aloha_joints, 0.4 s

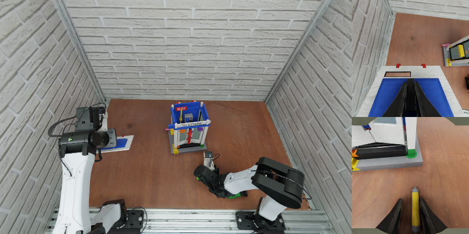R joints 60 98 27 16 39 43, 250 -88 13, 77 7 -64, 7 -100 -3, 34. L joints 8 63 78 -73 0 0, 247 340 292, 55 8 -83, 13 -99 0, 14. Camera -121 68 897, 62 0 -78, 1 -100 1
[0.143, 1.095, 1.370, -1.266, -0.003, 0.007, 0.16, 1.045, 1.713, 0.476, 0.280, 0.678, 0.757, 0.38]

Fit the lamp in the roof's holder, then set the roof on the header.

[0.143, 1.095, 1.370, -1.266, -0.003, 0.007, 0.00, 1.025, 1.738, 0.480, 0.290, 0.672, 0.734, 0.39]
